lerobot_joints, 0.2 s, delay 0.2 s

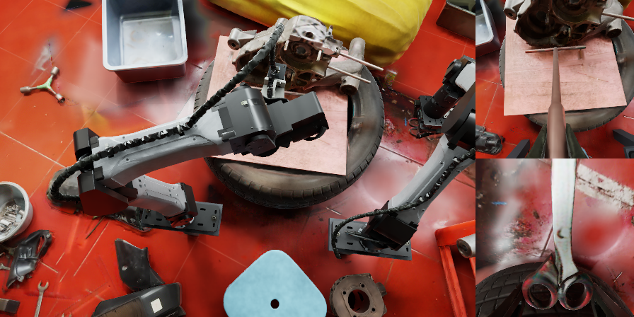R joints -24 129 90 -53 3 65, 367 -418 195, -5 -3 -100, -100 -2 6, 66. L joints -67 71 77 -76 -33 -56, 181 56 474, 62 -6 -78, -9 -100 0, 18. Camera -142 80 1066, 36 4 -93, 12 -99 0
{"right_j1.pos": -23.7, "right_j2.pos": 129.0, "right_j3.pos": 89.8, "right_j4.pos": -53.1, "right_j5.pos": 2.9, "right_j6.pos": 65.4, "right_grip.pos": 71, "left_j1.pos": -67.4, "left_j2.pos": 71.3, "left_j3.pos": 77.5, "left_j4.pos": -75.5, "left_j5.pos": -33.1, "left_j6.pos": -55.9, "left_grip.pos": 19}

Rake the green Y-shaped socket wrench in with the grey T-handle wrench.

{"right_j1.pos": -19.4, "right_j2.pos": 116.6, "right_j3.pos": 82.8, "right_j4.pos": -59.2, "right_j5.pos": 4.5, "right_j6.pos": 69.3, "right_grip.pos": 60, "left_j1.pos": -55.8, "left_j2.pos": 63.2, "left_j3.pos": 76.7, "left_j4.pos": -80.4, "left_j5.pos": -23.2, "left_j6.pos": -38.7, "left_grip.pos": 3}
